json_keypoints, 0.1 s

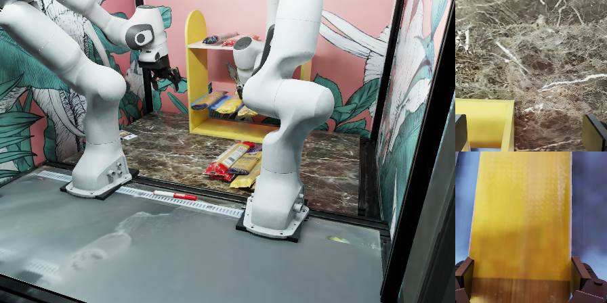R 524 -90 168, 56 -4 -83, -2 -100 3, 66. L 353 251 241, 26 -1 -96, 0 100 -1, 85. Camera -897 -459 598, 86 30 -41, 33 -94 0
{"right": {"points": [456.8, -85.4, 267.5, 524.7, -46.9, 166.8, 523.0, -132.5, 169.4]}, "left": {"points": [321.7, 252.3, 356.5, 353.5, 303.1, 240.0, 353.2, 198.4, 241.4]}}

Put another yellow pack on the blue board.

{"right": {"points": [459.1, -85.3, 266.3, 527.7, -37.4, 165.6, 525.7, -141.9, 168.8]}, "left": {"points": [321.5, 252.5, 356.3, 353.5, 303.1, 239.9, 353.1, 198.5, 241.3]}}
